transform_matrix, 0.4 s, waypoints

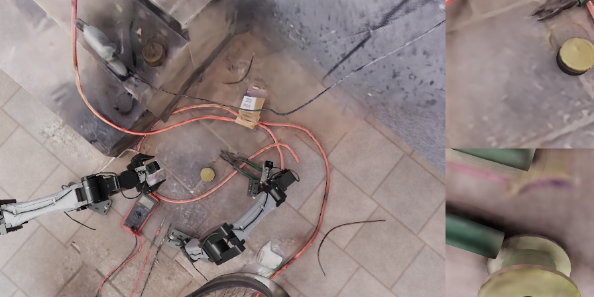R 334 -411 41, -3 2 -100, 24 -97 -2, 80. L 246 -13 191, 53 -45 -72, -65 -76 0, 91. Camera 339 -234 1205, 7 3 -100, 41 -91 0
right matrix: 0.970 0.241 -0.032 0.334 0.241 -0.970 0.016 -0.411 -0.027 -0.024 -0.999 0.041; gripper: 0.080
left matrix: 0.544 -0.651 0.529 0.246 -0.471 -0.759 -0.450 -0.013 0.694 -0.004 -0.720 0.191; gripper: 0.091

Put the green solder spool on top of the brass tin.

right matrix: 0.970 0.241 -0.009 0.339 0.241 -0.970 0.007 -0.415 -0.007 -0.009 -1.000 0.027
left matrix: 0.545 -0.651 0.528 0.246 -0.472 -0.759 -0.449 -0.013 0.693 -0.004 -0.721 0.191; gripper: 0.092
